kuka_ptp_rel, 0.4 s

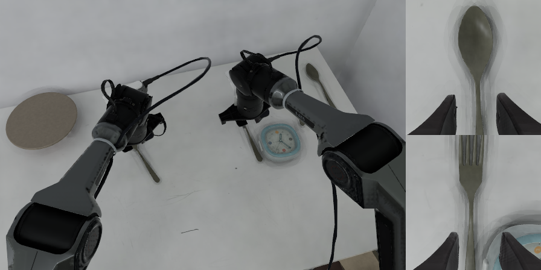R joints 19 125 -102 -11 66 17, 446 -184 68, 15 -15 -98, 8 -98 17, 28. L joints -29 128 -109 11 65 -53, 455 97 66, 24 10 -97, 33 -94 -1, 27. Camera 13 44 770, 51 -13 -85, -25 -97 0

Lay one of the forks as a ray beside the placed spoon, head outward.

R: GRIP(27.2)
L: PTP_REL {A1 -0.01, A2 0.09, A3 -0.14, A4 0.00, A5 0.06, A6 -0.01}
L: GRIP(27.2)
